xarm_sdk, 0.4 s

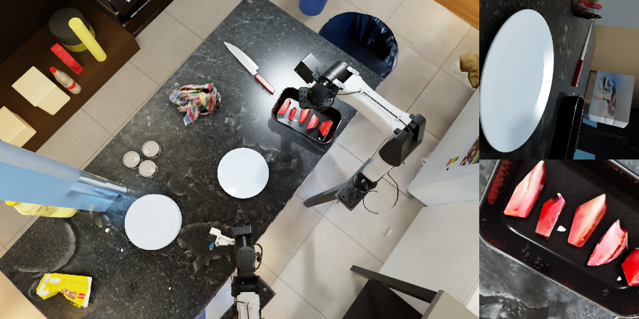R 341 -324 187, 13 -3 -99, -68 -73 -6, 35. L 244 102 116, 74 -59 -33, 27 -19 94, 19. Camera 213 137 1143, 16 -16 -97, -71 -71 0
right.set_servo_cartesian([341.4, -324.1, 187.5, -176.5, -6.6, -43.6])
right.set_gripper_position(312)
left.set_servo_cartesian([244.4, 102.3, 115.8, 109.6, 1.0, 51.7])
left.set_gripper_position(169)

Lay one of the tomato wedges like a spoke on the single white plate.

right.set_servo_cartesian([363.3, -317.0, 154.5, -179.1, -2.3, -57.3])
right.set_gripper_position(309)
left.set_servo_cartesian([233.5, 166.5, 123.4, 124.4, 0.5, 50.2])
left.set_gripper_position(178)
